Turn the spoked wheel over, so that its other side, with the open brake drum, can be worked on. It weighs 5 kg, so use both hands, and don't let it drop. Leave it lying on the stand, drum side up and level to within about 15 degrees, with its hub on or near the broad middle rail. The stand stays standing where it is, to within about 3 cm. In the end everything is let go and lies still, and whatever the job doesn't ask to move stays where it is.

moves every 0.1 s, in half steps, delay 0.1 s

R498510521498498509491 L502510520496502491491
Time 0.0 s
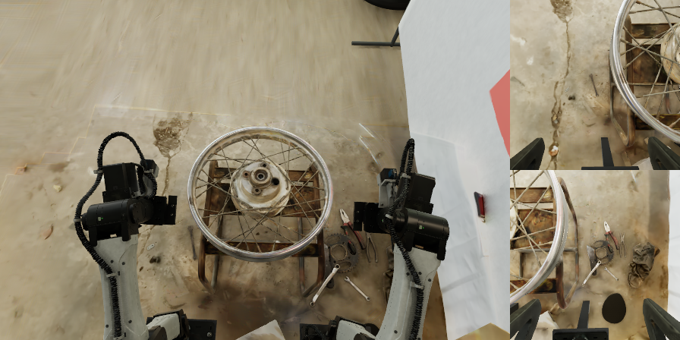C561 R577687320501590544600501496094 L438686328501590544600501496094

R496522542496496519491 L504522540494504481491
R491534565494492530483 L506534562490506471484
R485532580495490538488 L511532575493508465488
R482514571502490532494 L516514568500508469493
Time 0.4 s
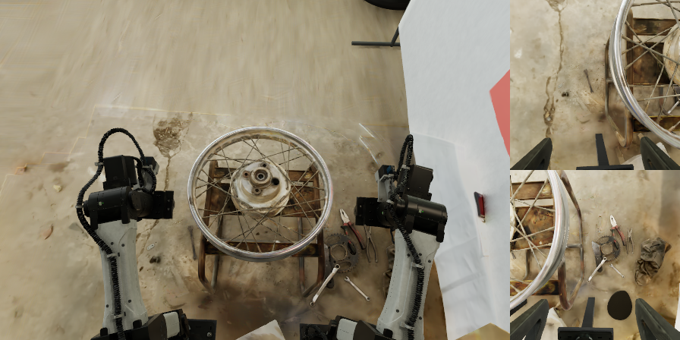C561 R577693326493593537599509496077 L437692333508593536600492497077

R478510574507488533489 L518510570504510467489
R474512575507488535489 L520510571503510463489
R477510570507488533494 L517510566501510465495
R476518572503488536494 L520520569499510464494
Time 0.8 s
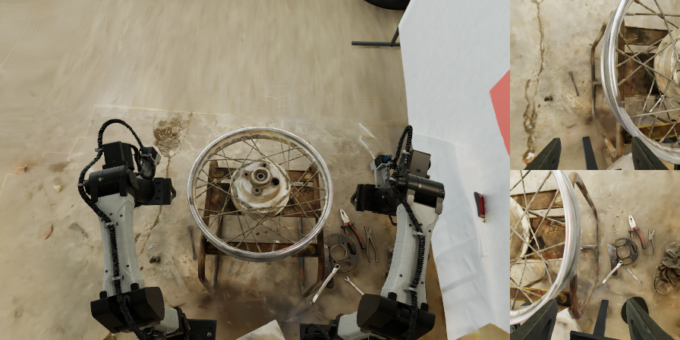C561 R575699336477592533597525498064 L438698343523592531597477497064

R472520573504488538494 L524524569498510462494
R474514564505488534500 L522516559499508465500
R471520561503488534500 L524520558499508465500
R469520561503490536500 L526520558499508464500
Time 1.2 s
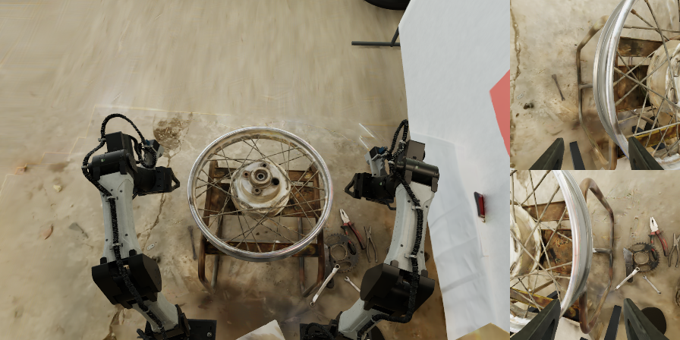C561 R573705346462588529592540500058 L440706353538589526592462496058

R475508548505492527500 L523508544502508471500
R472510542504492528495 L524512538500506471494
R471506540505492525495 L525508532501506473494
R474500536506492521500 L520500531502506477500
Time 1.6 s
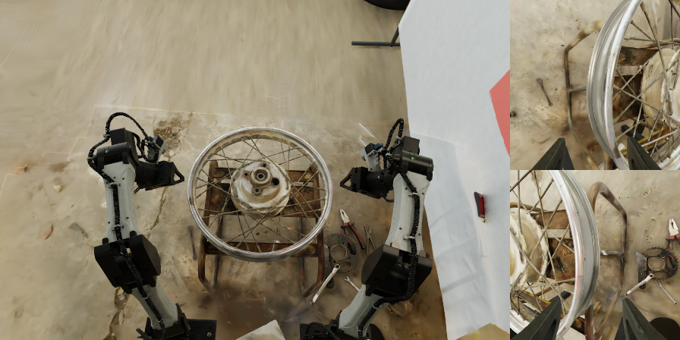C561 R571710353451583526586550501055 L442711359548585522587451496054

R474504532504492522500 L520504529500506478500
R475504527504492520500 L521504524500506480500
R476498525504494518500 L522502518500504482500
R476500523504494518500 L522502516500504482500
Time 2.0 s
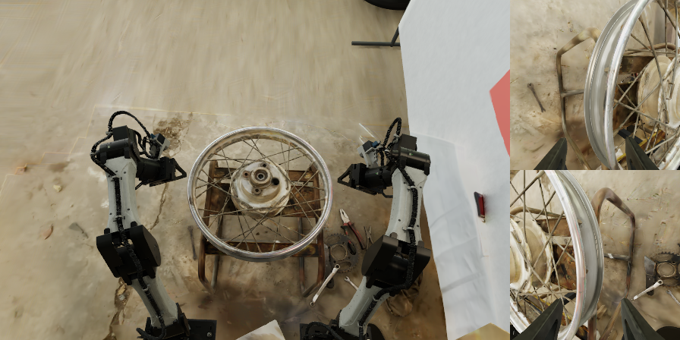C561 R570713357446580526583556501054 L443713364554582521584446496053

R474498522503494516500 L519500515501504484500
R473500520503492516500 L520502516499504484500
R473500520503492516500 L520502516499504484500
R475498515503494514500 L519498513501504485500
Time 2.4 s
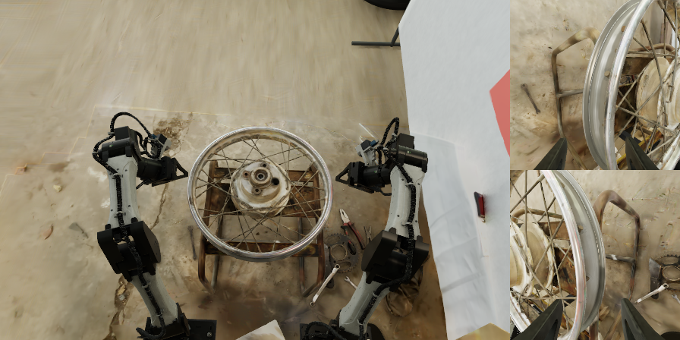C561 R569714359442578525581559501054 L444715365557580520582443496053

R476496515503494514500 L516496511501504485500
R475496515503494514500 L518494511502504487500
R476496515505494513500 L516494509502504487500
R478496511502494512500 L516494507502502489500
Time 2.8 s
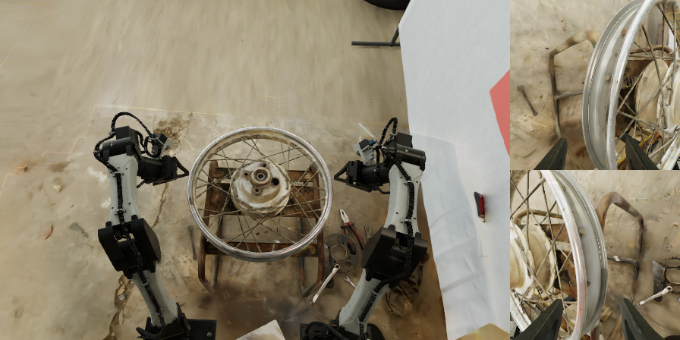C561 R568715360440577524579561502054 L444716366559578520580441496053

R481492508504496509500 L516492507502502489500
R481494508504496509500 L515492505502502489500
R483494507504496509500 L515492503500502490500
R481494506502496510500 L515492503500502490500
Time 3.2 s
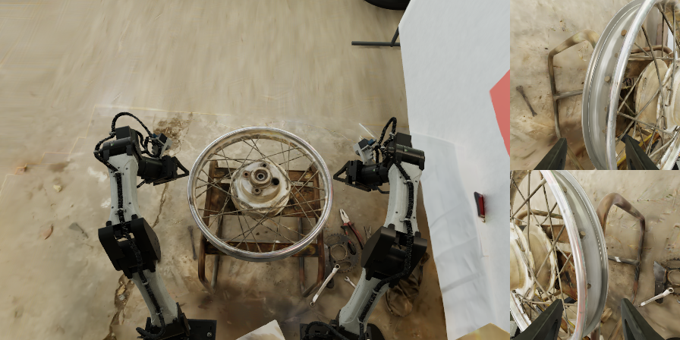C561 R568715361440576525578562502054 L445716367559578520580440496053

R484496503502496508500 L513494504500502492500
R490496502501496506500 L509496504
R496496501 L507496503
R500496500 L504496501
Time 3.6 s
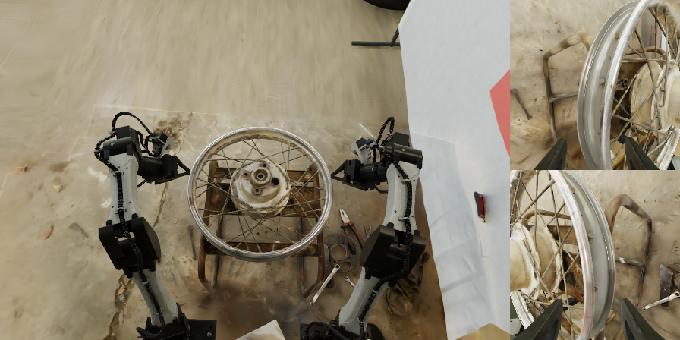C561 R566715362436573524576565504054 L446716367562576520578437495053

hold
L501500496
L499502494
L499502494
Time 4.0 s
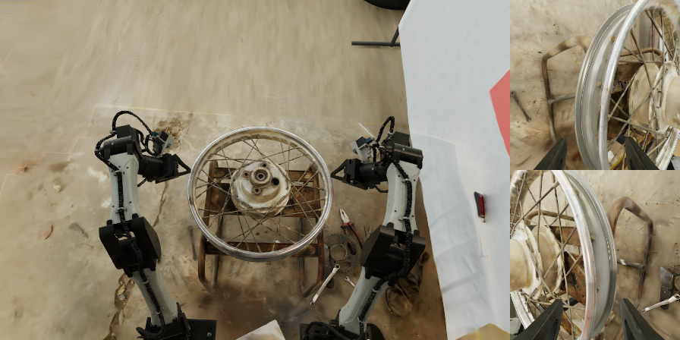C561 R566715362436573525576565505054 L446715368563575521577437494053

L499502494
L499502496
L499502496
hold
hold
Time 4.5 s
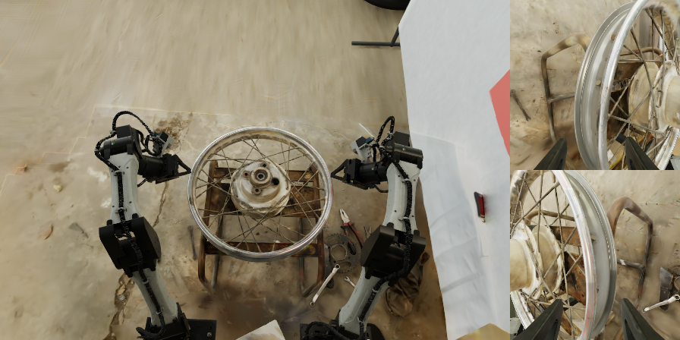C561 R566715362436573525576565506054 L446715368563575520577437495053

hold
R491510494492498500500 L513510491493504504500
R479520488488496500500 L524516487487506505500
R481520487488496500500 L522516487487506505500
R477524486488496500494 L520520490489506506495
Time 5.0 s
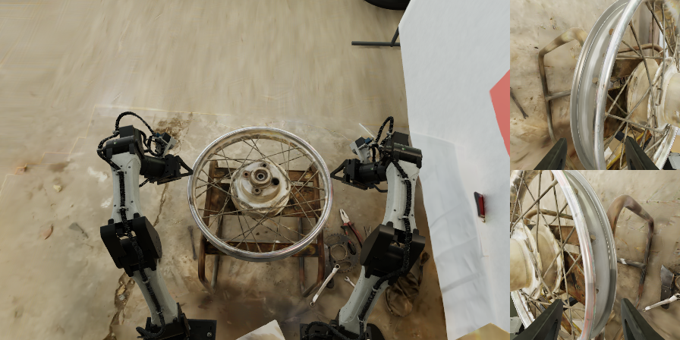C561 R565715362435573523576565505054 L449716367564575517577436495053

R476528484486496501494 L513522491491504506495
R476532484486496501500 L511522492491502508500
R480534484486496501500 L507522493491502506500
R483534485485498499500 L504526491491500506500
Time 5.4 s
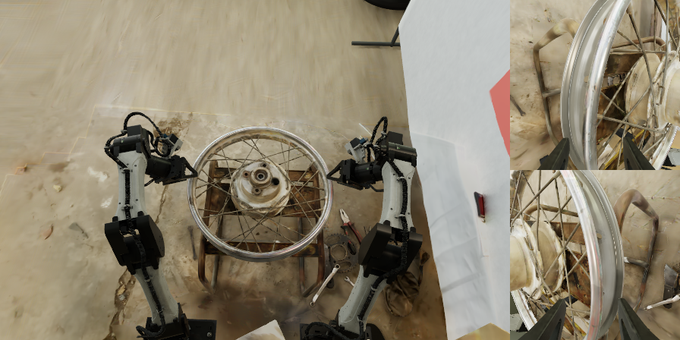C561 R562717362435573520575566506048 L452717366563576513577437494048

R485532487487498498500 L502530491489500506500
R485532487487498498500 L504534491489500504500
R485534487487498498500 L505532493491500504500
R487532488487500498500 L503530493491498504500
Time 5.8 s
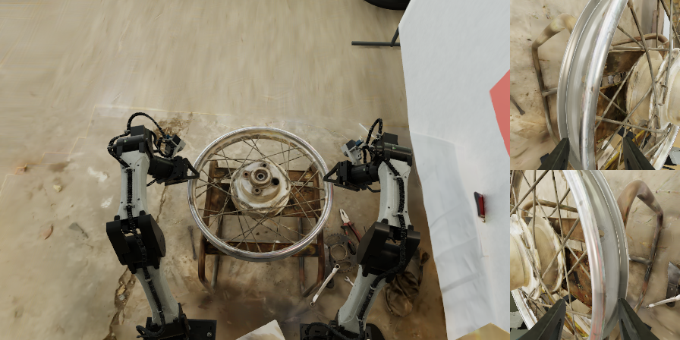C561 R560718361434573517574567505048 L454719365563577511577437494048

R490532490489500496500 L499526496493498505500
R492526491491500496460 L496522499495496505460
R496524493493502495460 L496520499495496505460
R499522494493502495472 L494520501495496505472
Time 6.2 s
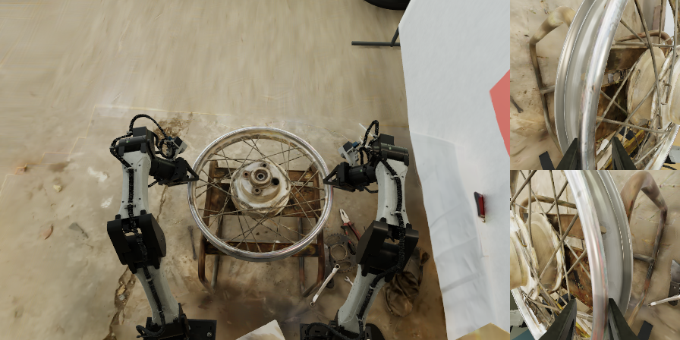C561 R559720360434574515575566504021 L453720365563577509578438495021

R489512494496500501488 L506510499498498500487
R489512494498498500488 L506510499498500500487
R489512494498496500488 L506510499498500500488
R491512494 L506510499
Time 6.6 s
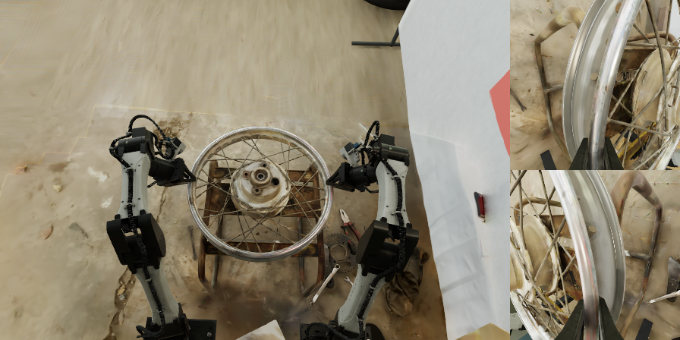C561 R560721360435574515575566502012 L453721365562578509579438496013

R491512494 L506510499
R491512494 L506510499
R491512494 L506510499
R491512494 L506510499
R491512494 L506510499
R491512494 L506510499
R491512494 L506510499
R491512494 L506510499
R491512494 L506510499
R491512494 L506510499
R491512494 L506510499
R491512494 L506510499
R496500499502498500490 L502498502502500500490
R501486504506500501490 L499486504506498499490
R505476507511502502490 L495476507510498498490
R508466511513502502490 L492466510514496497490
R508468511513502502490 L494466509514496497490
R508468509513502502490 L494468509514496497490
R506468509513502502490 L496468509512498498490
R504468509513502502490 L495468507512496498490
R504468509513502502490 L493468507512496498490
R504468509513502502490 L494468509512496498490
R504468509513502502490 L497468507512498498490
R502468510513502502490 L499468506512498498490
R502470508513502502490 L499470506512498498490
R502470508511500502490 L499470506512498498490
R501470506511500502490 L499470506510498498490
R501472506511502502490 L499470506510500498490
R501472506511500502490 L499472506510500498490
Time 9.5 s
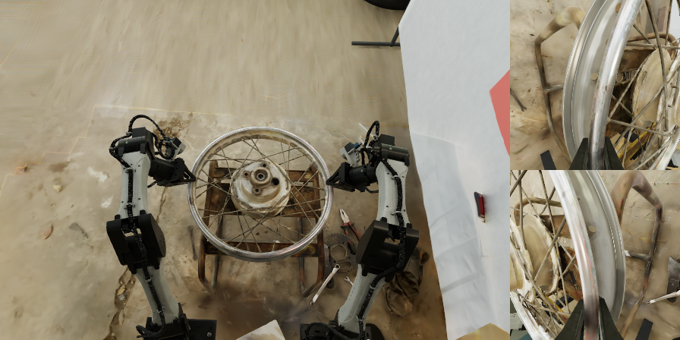C561 R560721360435574515575566502012 L453721365562578510579438496013

R501472506511500502490 L499472506510500498490
R501472506509500502490 L499472506510500498490
R501474506509500502490 L499472506510500498490
R501474506509500502490 L499472506510500498490
R501474506508500500490 L499474506510498498490
R501474506508500500490 L499474506510498498490
R501476506508500500490 L499474506510498498490
R501476506508500500490 L499474504508500498490
R501478504506500501490 L498476502508500498490
R498478502506500501490 L498476500506498499490
R498478502507500503490 L498476500
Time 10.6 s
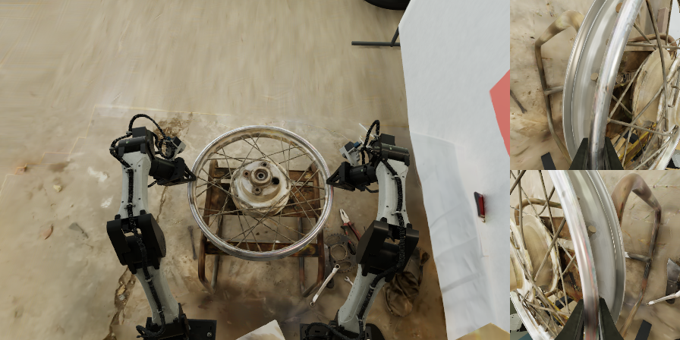C561 R560721361435574516576565503012 L453721366562578511579438495013

R500478502507502503490 L498476500
R498478500 L498476498
R498478500 L498476498
R498478498 L498476498
R498478498 L498476498
R498478498 L498476498
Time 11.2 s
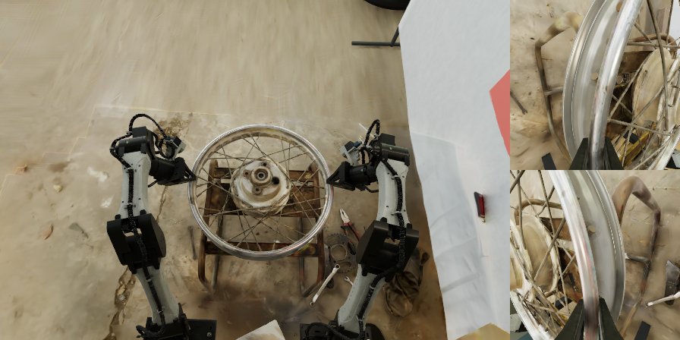C561 R560721361435574517576565504012 L453721366562578511579439495013

R497478496 L498476498
R497478496 L498476498
R497478496 L498476498
R502474500 L496474501
R505472503 L495470503
R507468505 L493468505
R508468509 L491466508
R507476507 L489468508
R504486501497502505490 L487476507
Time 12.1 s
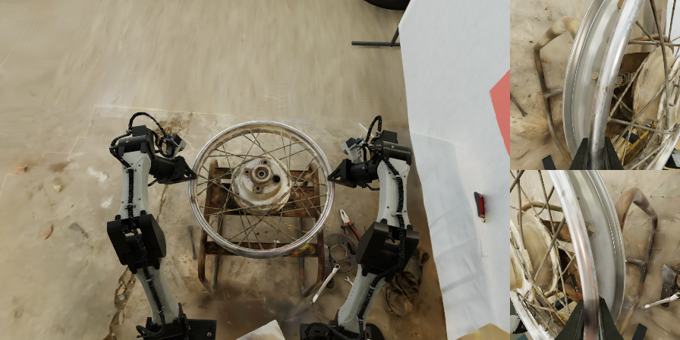C561 R561717363436575519577564507012 L454719367562577512578438493013

R505498497493504505490 L486486503
R505502495491504506490 L488490502
R505502495493504505490 L488490502
R504502497493504505490 L488490502
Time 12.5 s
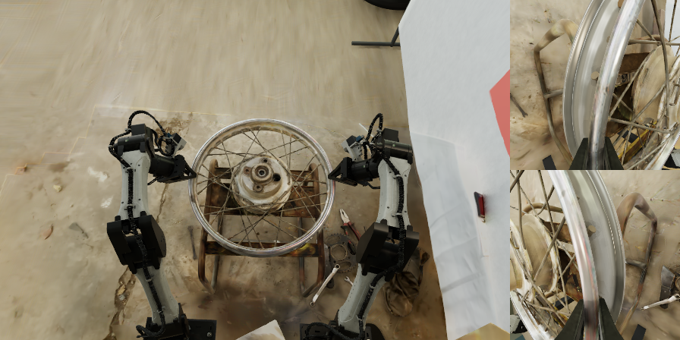C561 R561716363436575520577563508012 L454718367562577513578438492013

R505500497493504505490 L489490504
R505500497493504505490 L489490504
R505500497493504505490 L489490504
R504500497493504505490 L489490504
R505500495493504505490 L489490504
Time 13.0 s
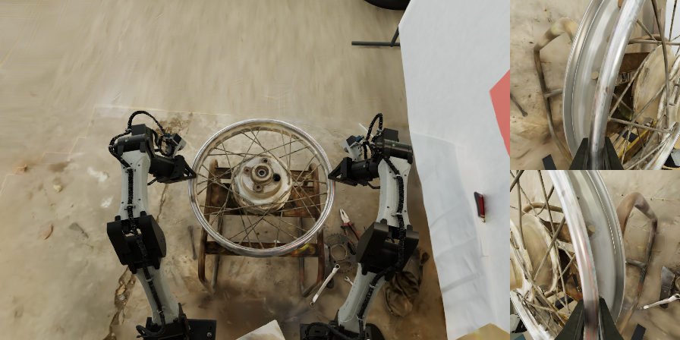C561 R561716363436575519577563508012 L454718366562577512578438492013

R505500495493504505490 L489490504
R503500495493504505490 L489490504
R503500495493506505490 L487490505
R505500495493506505490 L489490504
R505500495493506505490 L489490504
R503500495493504505490 L489490504
R505500495493504505490 L487490505
R505500495493506505490 L489490504
R505500495493506505490 L489490504
R505500495493506505490 L489490504
R503500495493504505490 L489490504
R505500495493504505490 L489490504
R505500495493506505490 L489490504
R503500495493506505490 L489490504
R505500495493506505490 L487490505
R505500495493506505490 L487490505
R505500495493506505490 L489490504
R505500495493506505490 L489490504
R505500495493506505490 L489490504
R505500495493506505490 L489490504
R503500495493506505490 L489490504
R505500495493506505490 L489490504
R503494495497504507490 L489484504502496498490
R501488496499504506490 L491480504504496499490
R501468496507504505490 L492462502510498498490
R499448496513502504490 L494442499518498498490
R497418495523500504490 L493414497526496497490
R493390493533500504490 L493388493536496497490
R489358494544496504490 L489358486546494497490
R485330495554494504490 L487336478556494497490
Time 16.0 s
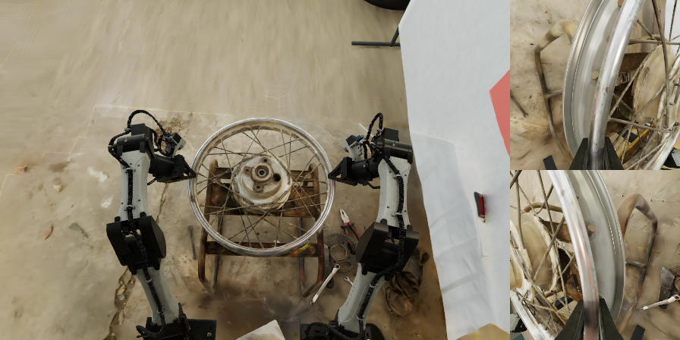C561 R561715363436574520577563510012 L453716366561578514579439491013

R487342495549498502490 L490356482550494494490
R482342493551496502490 L490364480552494494490
R479350498553496502490 L488378482554494493490
R477362507556492503490 L486390480556492493490
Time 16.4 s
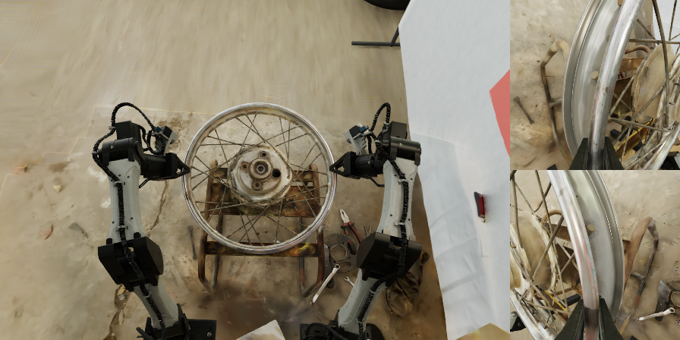C561 R559702363435570529576561523013 L452700362559575528580443484013

R473366516560490506490 L481390485560490496490
R468364525567488507490 L478386490567488497490
R465354531571488510490 L477378496573488500490
R465348538578486511490 L476372501578488503490
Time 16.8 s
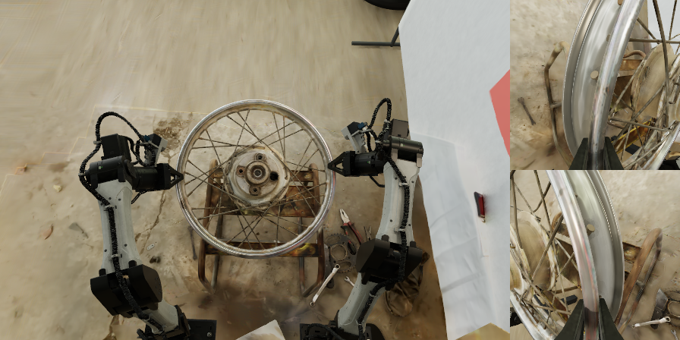C561 R556696362433567531574558534013 L449694352556572540582445484013

R473360538570490513490 L482384520572494502490
R471358540572490514490 L481382526574494504490
R468354545575488516490 L479382527578494505490
R474364544570492515490 L483394536572496504490
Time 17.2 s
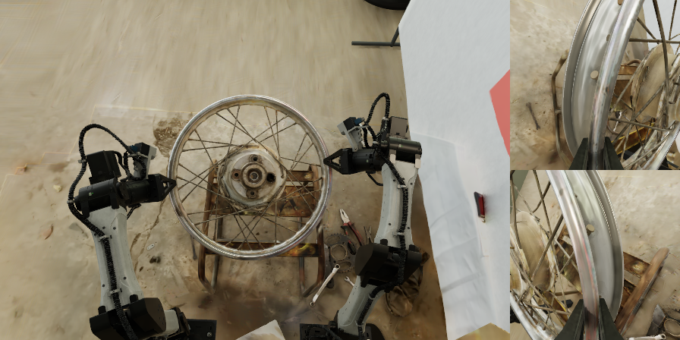C561 R552691363429562534570555546013 L446688345551568552584449484013

R470356545575488518490 L478382531577494509490
R477362539569492519490 L482384542573498508490
R472354542574488522490 L479378537580496513490
R476360535567492521490 L480382545576500511490
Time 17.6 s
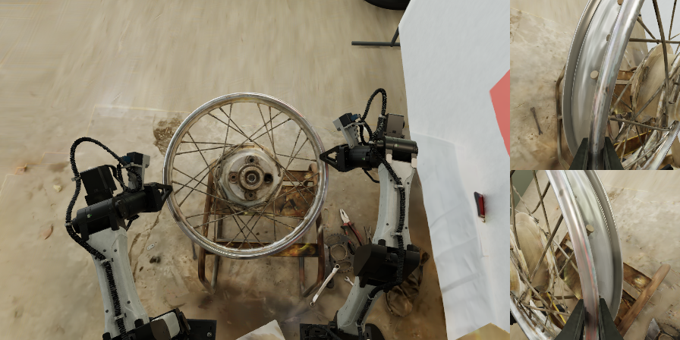C561 R549688365427558536567550555013 L444686340547564561586451486013

R471356538574488524490 L477374537580498515490
R465352538579484527490 L472366532587494519490
R471356536575486526490 L475372540583498518490
R478358531566488524490 L478372551575502520490
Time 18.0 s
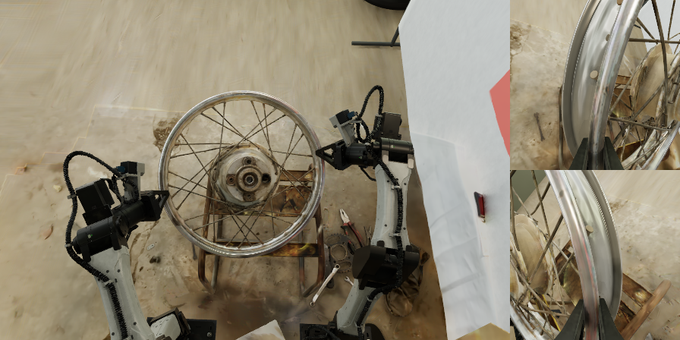C561 R546686368424553538563546563013 L443684335542559569587453487013

R475350529571486527490 L473362550580500523490
R479352527568488525490 L475368558578502523490
R480354524566488526490 L475370558578502523490
R485356517560490525490 L476370562572504524490
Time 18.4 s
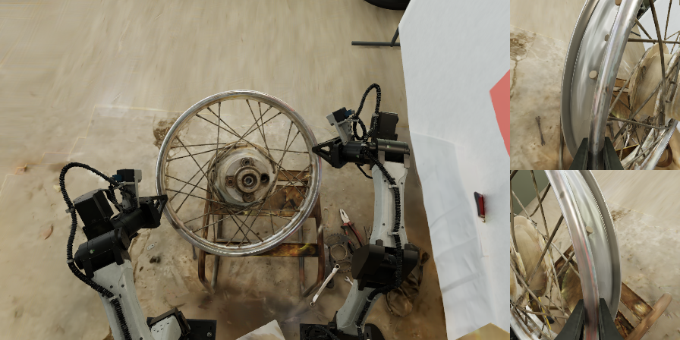C561 R544686370422549539560543567013 L443683333540555573588454487013

R489358515558492523490 L476372566570504523490
R477352519566488526490 L470366553579500529490
R477352519566486526490 L470366553579500529490
R479350516564488526490 L470366555577500529490
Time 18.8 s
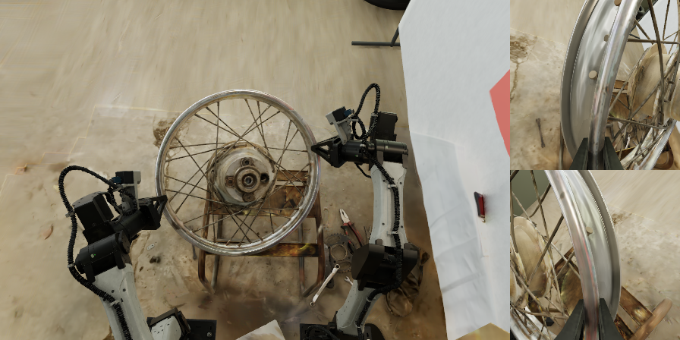C561 R543686371421546540559542569013 L443683332539553575588454487013

R486348511562490524490 L472364563575502528490
R490350510560492523490 L473366567573504528490
R491350506557492521490 L473370567571504529490
R491348504557492521490 L473370567571504529490
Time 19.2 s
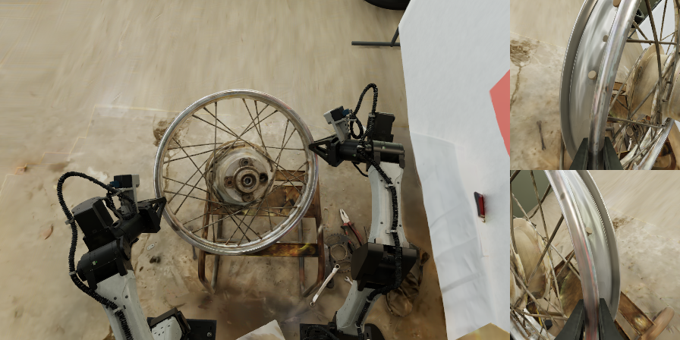C561 R542686372419544540557541571013 L442682331538552577588455487013

R491348504557492521490 L473370567571504529490
R491348504557492521490 L473370567571504529490
R491348504557492521490 L472370565569504529490
R491348504557492519490 L472370565569504529490
R491348504557492519490 L472370565569504529490
R491348504557492521490 L472370565569504529490
R491348504557492521490 L472370565569504529490
R500500500500500500490 L500500500500500500490
hold
R508498498 L501500514
R512480510514500507490 L497482545518502507490
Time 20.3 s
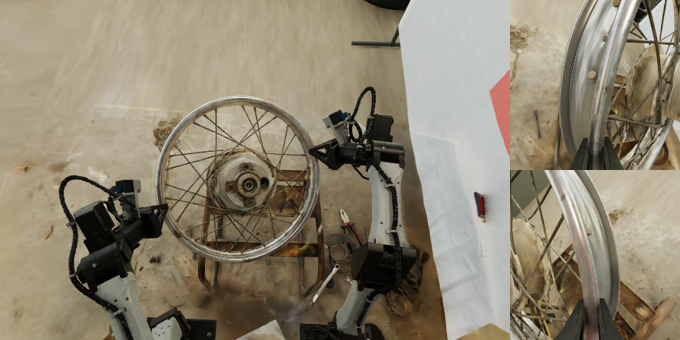C561 R543690369422551537560544567013 L444687326539558572586449493013

R512462520525498515490 L489460578534504516490
R511448526535496520490 L484448595545504520490
R513444526537494521490 L482446604547504521490
R513442524539494521490 L479446610549504521490
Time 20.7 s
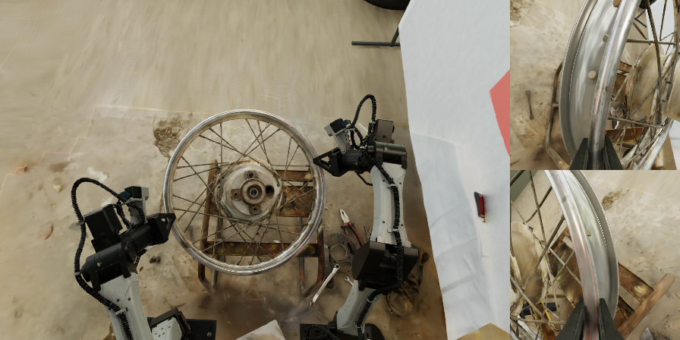C561 R546696366425557534563546562013 L448692324542563565584445499013

R514442520539492521490 L476444615549502521490
R513444516539492521490 L473448620549500521490
R515446513541490520490 L472452624549500521490
R515448511541490520490 L469456629549498523490
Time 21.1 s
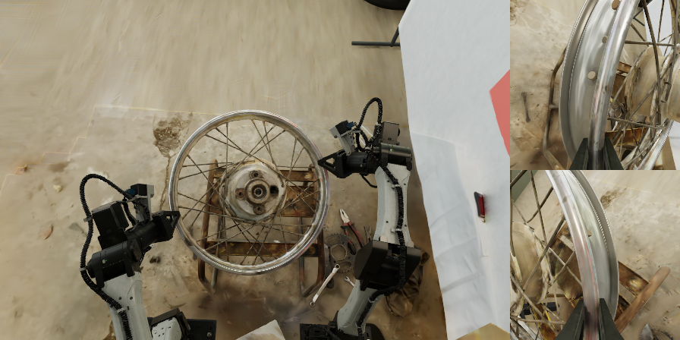C561 R550697365425557534564548560013 L450693325544562565583445497013

R516448509542488518490 L467458641552498524490
R521442512546490517490 L463452662558498527490
R507436517550488516490 L457444651558496527490
R493434518552484514490 L450438636559494529490
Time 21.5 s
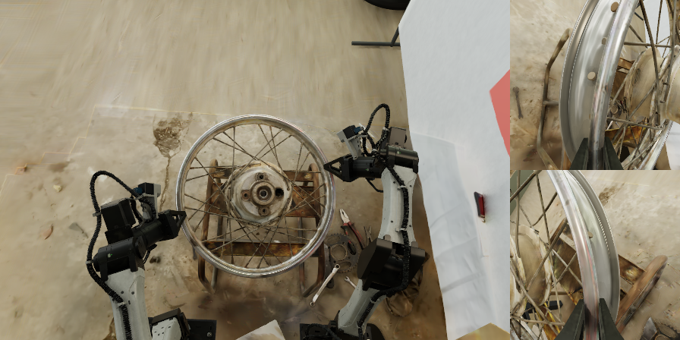C561 R555700363425557534565552555013 L453696327547563561581442497013

R485432519554482514490 L445436625557492529490
R484430520554482514490 L447434621557490529490
R484430520554482514490 L447434621557490529490
R484430520553482512490 L445434621557490529490
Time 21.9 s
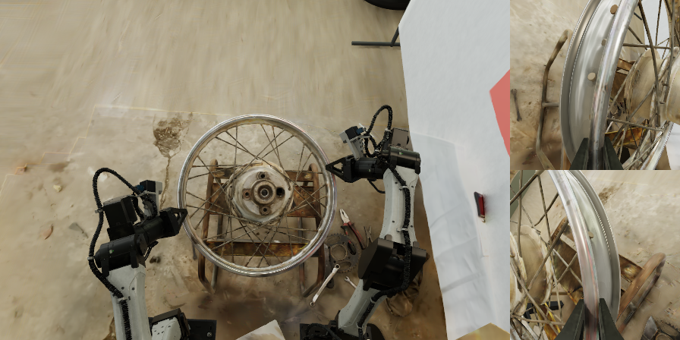C561 R556700363425556535565553554013 L454697328548563561581442496013

R482430520553482512490 L446432617559490529490
R478422521555482509490 L446422607561490531490
R475414519555480511490 L447408594563488530490
R471396520560480513490 L447386584567488531490
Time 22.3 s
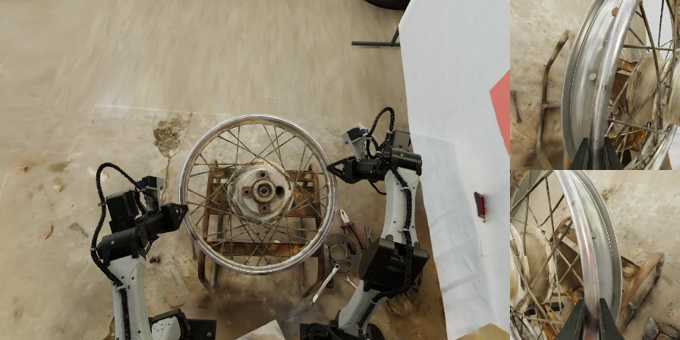C561 R557701363425556535565553554013 L453699332549564559581442496013

R471398520558480513490 L449384582567488531490
R471398520558480513490 L449386582567488531490
R471400520558480513490 L449386582567488531490
R471400520558480513490 L449384582567488531490
R471400520558480513490 L451386581567488529490
R471400520558480513490 L451386581567488529490
R471400520558480513490 L451386581567488529490
R471400520558480513490 L451386581567488531490
R471400520558480513490 L451386581567488531490
R471400520558480513490 L451386581567488531490
R471400520558480513490 L451386581567488529490
R471400520558480513490 L451386581567488529490
R471400520558480513490 L451384581567488531490
R500500500500500500490 L500500500500500500490
R500500500
R500508502 L499506504
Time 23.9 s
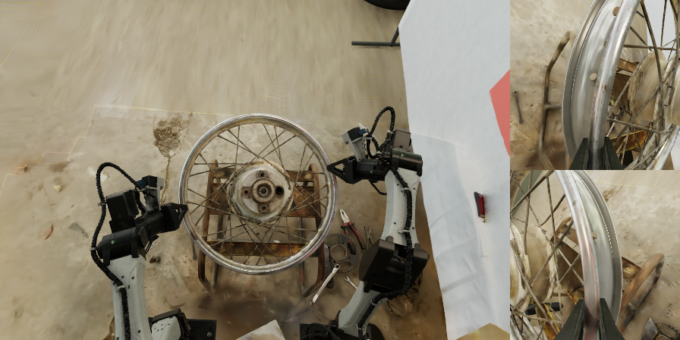C561 R557700362425556535565553555013 L453700332548565559582442497013

R500510510505500503490 L498506519509498502490
R500512518512500508490 L495506534517498503490
R502512522514498507490 L494508542521498502490
R503514526516498507490 L495508546523500504490
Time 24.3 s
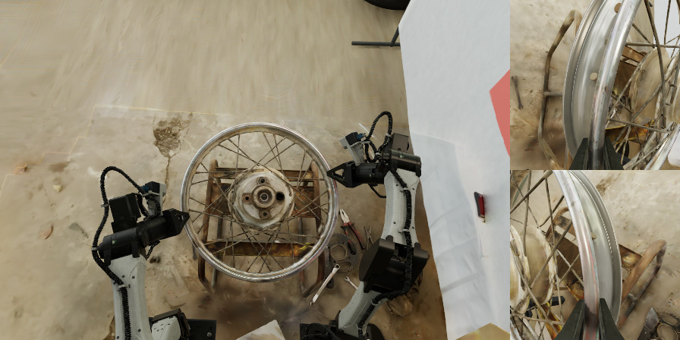C561 R557705360427560532567554551013 L454705328549570553581442502013

R504516528518498507490 L495494548527500503490
R506520531520498508490 L496482550529500504490
R509524533520498506490 L496484554532502506490
R507518533520498506490 L497488558534502505490
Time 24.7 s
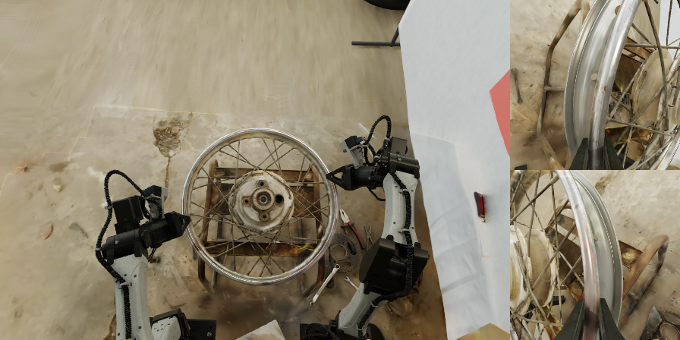C561 R557707359426559532566556550014 L454709327548571551581441506013

R507514533519496504490 L498494560536504505490
R507510533519496504490 L497488558536504505490
R506508531519496504490 L499478555536506505490
R507506533519496504490 L498470553536506507490
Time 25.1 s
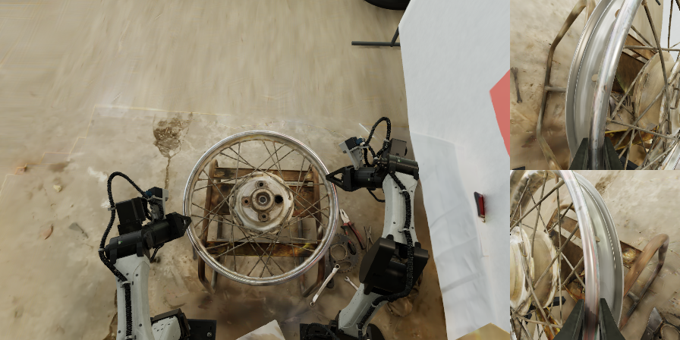C561 R557708359426559532566556550014 L454713328548571551580441507013

R507506533519496504490 L498468553536506507490
R507506533519496504490 L498468553536506507490
R507510523513498504490 L500478539525506503490
R507514515505498505490 L501486524515504501490
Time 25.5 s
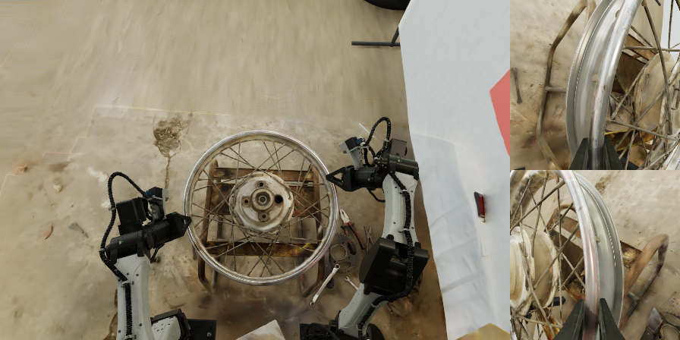C561 R557708359426559532566556550014 L454713328548571551580441508013

R507518513499498504490 L502492518506502499490
R506520511495500505490 L502498512499502496490
R506524511489500504490 L502502510493502495490
R505526515485500505490 L502502510489500494490
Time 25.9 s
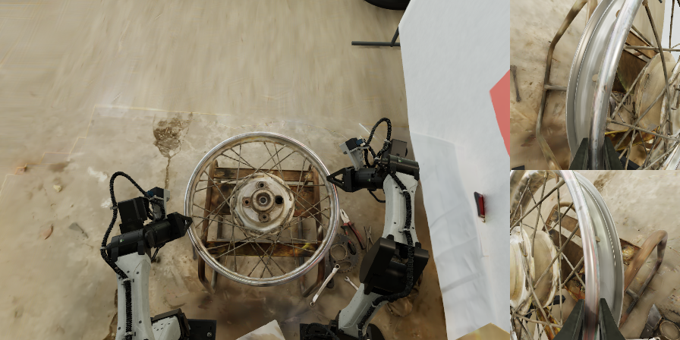C561 R558709358427561531567556548014 L454715328549572549580440508013

R504528520483498507490 L502500512487498495490
R501528526480498510490 L501494516486496493490
R498530533480500512490 L500488520488494492490
R496530533480500510490 L498490521486494493490
